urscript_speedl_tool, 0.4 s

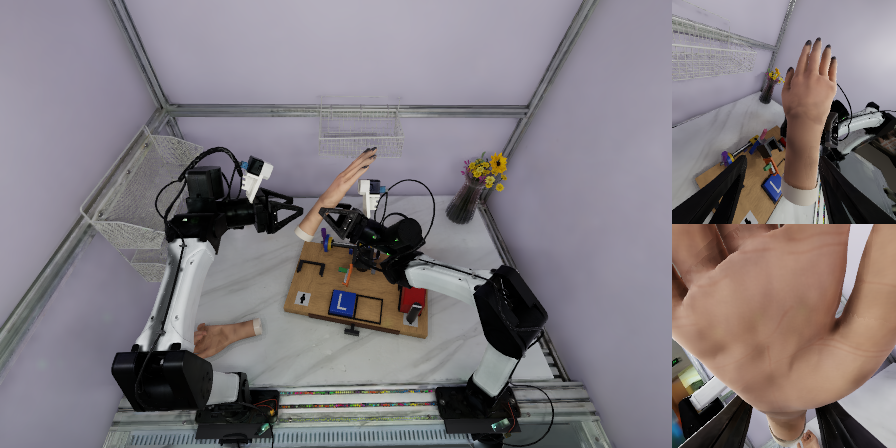R -20 496 448, -88 -42 21, -10 60 80, 56. L -94 491 455, 91 19 36, 41 -42 -81, 74. Camera 883, 1 77 63, 100 -1 0

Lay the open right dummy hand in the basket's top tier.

speedl(in_tool([0.041, 0.035, 0.030, 0.02, 0.05, 0.11]), a=5) # right
rq_move(213) # right
speedl(in_tool([-0.001, -0.001, 0.002, -0.01, -0.01, 0.01]), a=5) # left
rq_move(57) # left
